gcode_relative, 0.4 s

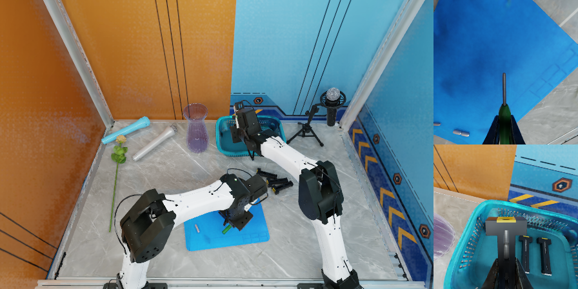R 575 -43 152, 81 13 -57, 23 -97 11, 16. L 213 -11 72, 8 -6 -100, -71 -71 -1, 11. Camera -132 55 900, 64 0 -77, 0 -100 1

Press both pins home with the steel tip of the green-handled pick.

T1 G91 G1 X23.2 Y6.4 Z-28.2 A2.6 B5.4 C-3.7 S0.0
T2 G91 G1 X-3.6 Y-18.0 Z-28.0 A-0.1 B0.0 C-1.1 S0.0
